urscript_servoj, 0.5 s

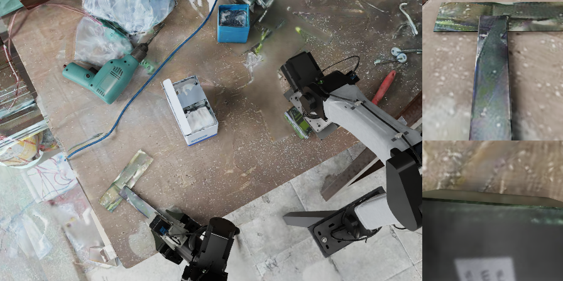R joints -1 96 56 -49 15 80, 280 -265 35, 3 -25 -97, -99 -15 1, 92. L joints -46 73 7 4 -52 -57, 218 184 13, 76 34 -55, 41 -91 0, 54. Camera 179 76 986, 16 -9 -98, -48 -88 0
servoj([-0.0088, 1.6692, 0.9780, -0.8482, 0.2547, 1.4040]) # right
rq_move(0) # right
servoj([-0.8017, 1.2806, 0.1163, 0.0631, -0.9069, -0.9926]) # left
rq_move(105) # left

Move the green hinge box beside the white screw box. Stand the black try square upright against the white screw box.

servoj([-0.0130, 1.6711, 0.9791, -0.8546, 0.2494, 1.3981]) # right
rq_move(110) # right
servoj([-0.8005, 1.2850, 0.1130, 0.0613, -0.8882, -0.9916]) # left
rq_move(217) # left
